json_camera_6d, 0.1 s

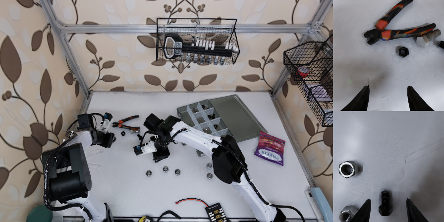R -54 208 920, -30 66 69, -31 -75 58, 49. L -282 129 964, 21 13 97, 93 27 -23, 54. Camera 881, -1 -63 -78
{"right": {"position": [-0.054, 0.208, 0.920], "rotation": [-0.903, 0.041, -0.428, -0.309, -0.753, 0.580], "gripper": 0.049}, "left": {"position": [-0.282, 0.129, 0.964], "rotation": [0.293, -0.954, 0.061, 0.934, 0.272, -0.233], "gripper": 0.054}}

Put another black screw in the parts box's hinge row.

{"right": {"position": [-0.054, 0.224, 0.933], "rotation": [-0.905, 0.059, -0.421, -0.326, -0.733, 0.597], "gripper": 0.050}, "left": {"position": [-0.282, 0.129, 0.964], "rotation": [0.293, -0.954, 0.061, 0.934, 0.272, -0.233], "gripper": 0.054}}
